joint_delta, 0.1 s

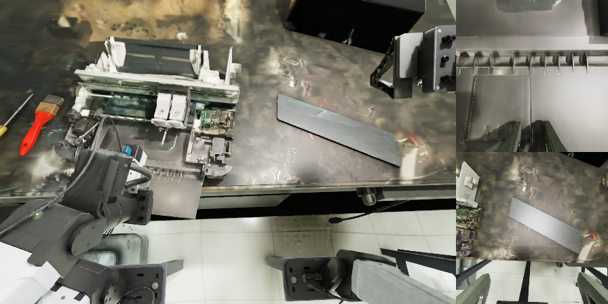R joints -12 77 98 -84 -7 -12, 275 -267 315, 47 2 -88, 4 -100 0, 92. L joints -19 50 24 -43 -3 -10, 176 180 51, 35 -6 -93, -15 -99 1, 25. Camera 66 -4 568, 38 -2 -92, -4 -100 1

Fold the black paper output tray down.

L500500499502499499499
